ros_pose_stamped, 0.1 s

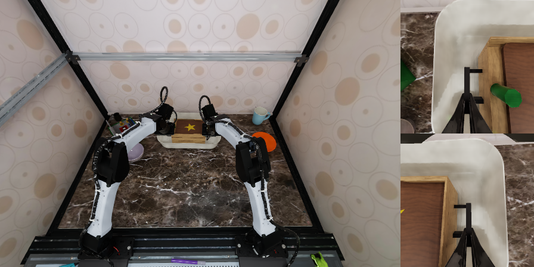R 537 -126 83, 50 1 -86, -2 -100 -2, 8. L 542 122 87, 51 1 -86, -2 -100 -2, 8. Camera -58 -53 795, 64 -2 -77, -1 -100 1
right_pose: {position: {x: 0.5372, y: -0.1262, z: 0.0833}, orientation: {x: -0.965, y: 0.012, z: -0.260, w: 0.008}}
right_gripper: {position: 0.0078}
left_pose: {position: {x: 0.5424, y: 0.1217, z: 0.0871}, orientation: {x: -0.965, y: 0.012, z: -0.264, w: 0.007}}
left_gripper: {position: 0.0080}

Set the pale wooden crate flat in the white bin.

right_pose: {position: {x: 0.5559, y: -0.1292, z: 0.0999}, orientation: {x: -0.951, y: 0.014, z: -0.310, w: 0.001}}
right_gripper: {position: 0.0000}
left_pose: {position: {x: 0.5613, y: 0.1180, z: 0.0996}, orientation: {x: -0.950, y: 0.021, z: -0.311, w: -0.009}}
left_gripper: {position: 0.0000}
